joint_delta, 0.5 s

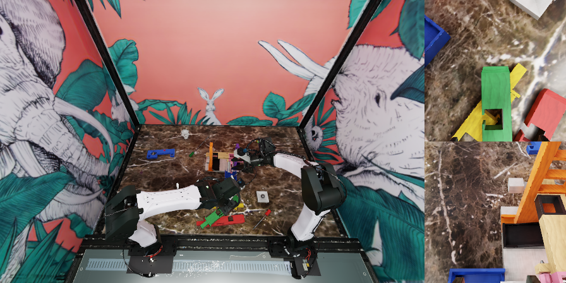R joints 16 103 63 -18 -55 -57, 346 -63 124, 9 87 -48, 100 -6 7, 44. L joints -67 86 59 -34 -8 -11, 163 -27 118, 30 -41 -86, -81 -59 0, 58. Camera -129 56 874, 64 -1 -77, 1 -100 1

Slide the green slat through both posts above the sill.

R500500500500500500499 L509567479581498503501
